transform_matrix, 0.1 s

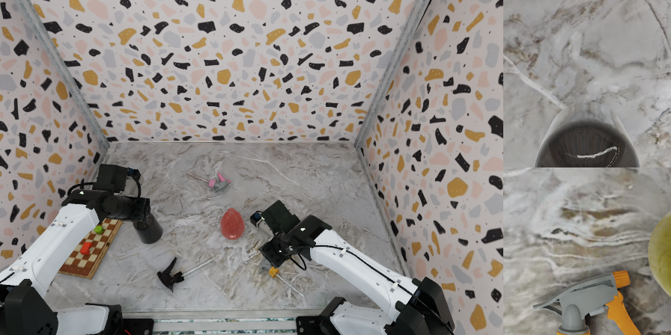R 191 -136 113, 25 24 -94, 71 -71 1, 48. L 309 275 151, 46 -4 -89, -9 -100 0, 60. Camera -129 -60 874, 65 -2 -76, -2 -100 1
right matrix: 0.664 0.705 0.249 0.191 0.664 -0.709 0.238 -0.136 0.344 0.007 -0.939 0.113; gripper: 0.048
left matrix: 0.885 -0.095 0.456 0.309 -0.085 -0.995 -0.041 0.275 0.458 -0.003 -0.889 0.151; gripper: 0.060

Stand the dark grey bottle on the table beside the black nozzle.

right matrix: 0.621 0.745 0.242 0.229 0.690 -0.667 0.281 -0.114 0.371 -0.007 -0.929 0.173
left matrix: 0.901 -0.086 0.424 0.305 -0.079 -0.996 -0.035 0.277 0.426 -0.001 -0.905 0.137; gripper: 0.020
